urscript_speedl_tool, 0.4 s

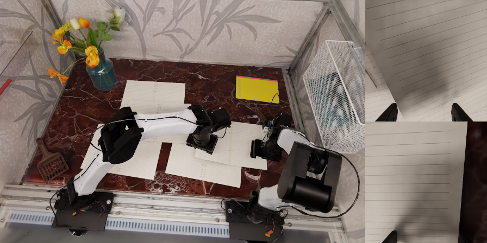R 331 844 370, -3 98 18, 99 6 -16, 64. L 96 815 389, 13 99 10, 91 -8 -40, 60. Camera 860, 2 85 53, 100 -2 0

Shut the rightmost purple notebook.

speedl(in_tool([0.000, 0.000, 0.000, 0.00, 0.00, 0.00]), a=5) # right
rq_move(85) # right
speedl(in_tool([-0.007, 0.000, -0.004, 0.00, 0.34, -0.01]), a=5) # left
rq_move(95) # left
